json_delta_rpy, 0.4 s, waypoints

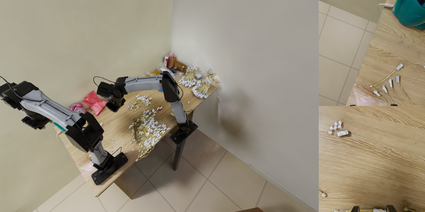R 272 114 175, 37 22 -90, 54 -84 2, 27. L 214 424 296, 27 22 -94, 63 -78 0, 33. Camera -354 126 829, 59 -31 -75, -47 -88 0

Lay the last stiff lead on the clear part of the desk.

{"right": {"position": {"x": 31.3, "y": -112.8, "z": 52.4}, "rotation": {"roll": 0.1, "pitch": 0.6, "yaw": -4.2}, "grip": 0.30}, "left": {"position": {"x": 0.1, "y": 0.1, "z": -0.1}}}
